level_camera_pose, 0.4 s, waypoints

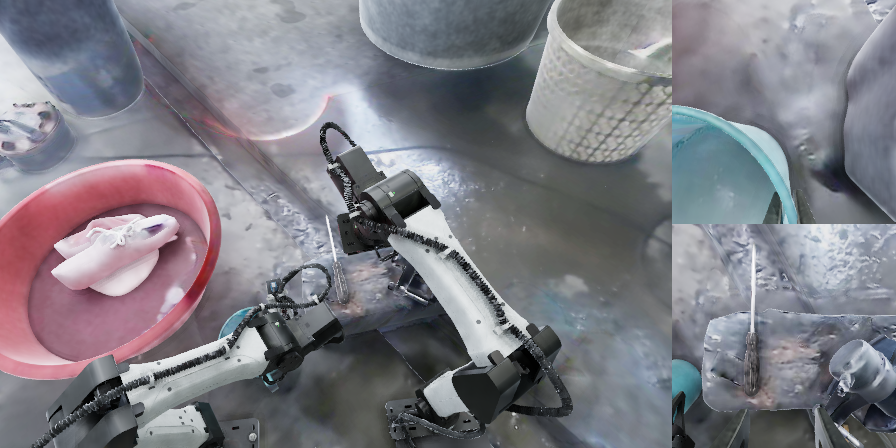R 36 627 381, -7 93 37, 98 0 20, 40. L -135 812 270, -20 85 49, 96 7 26, 7. Camera 907, -2 84 55, 100 3 0
R509657345493593537598500520040 L466703318480585549596507526007

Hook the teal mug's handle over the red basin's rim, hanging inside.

L463679314472584546595519524000
